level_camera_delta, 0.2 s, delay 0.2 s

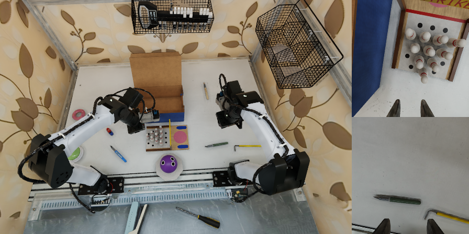R 212 745 374, -6 98 17, 95 0 31, 40. L -163 768 367, 26 96 14, 24 8 -97, 24. Camera 889, -1 88 48, 100 1 0

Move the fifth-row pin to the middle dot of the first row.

R500500500 L501520493496520498501
